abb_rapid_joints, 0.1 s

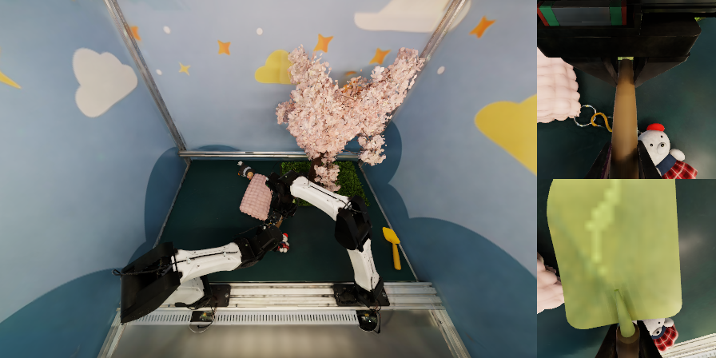R joints 42 126 110 -76 -5 71, 299 -12 91, -9 3 -100, -48 -88 1, 18. L joints -60 81 35 2 -23 -23, 230 29 95, 67 -38 -64, -49 -87 1, 22. Camera -57 67 799, 64 -1 -77, 0 -100 1
T_ROB_R: MoveAbsJ [42.4,126.1,110.2,-76.4,-5.4,71.1], vmax, fine, tool0;
T_ROB_R: g_MoveTo 18.1;
T_ROB_L: MoveAbsJ [-60.2,81.1,34.9,1.6,-23.2,-23.0], vmax, fine, tool0;
T_ROB_L: g_MoveTo 21.7;

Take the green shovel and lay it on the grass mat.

T_ROB_R: MoveAbsJ [42.4,126.2,110.4,-76.7,-5.3,70.6], vmax, fine, tool0;
T_ROB_R: g_MoveTo 0.0;
T_ROB_L: MoveAbsJ [-60.1,81.6,33.8,1.9,-23.2,-22.6], vmax, fine, tool0;
T_ROB_L: g_MoveTo 0.0;
